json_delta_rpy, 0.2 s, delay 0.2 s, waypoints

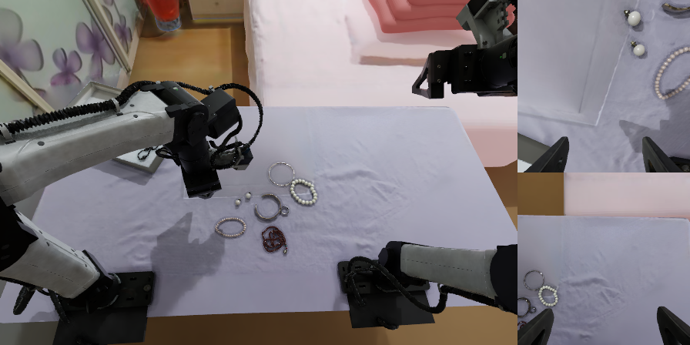R 281 -356 309, 50 -2 -87, 0 -100 2, 94. L 215 96 90, -2 2 -100, -96 -26 2, 65. Camera -32 -6 617, 45 -5 -89, -5 -100 3

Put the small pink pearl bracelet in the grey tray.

{"right": {"position": {"x": 0.0, "y": 0.1, "z": 0.1}}, "left": {"position": {"x": -78.0, "y": -56.1, "z": -15.0}, "rotation": {"roll": -0.9, "pitch": -1.0, "yaw": -12.1}, "grip": 0.78}}
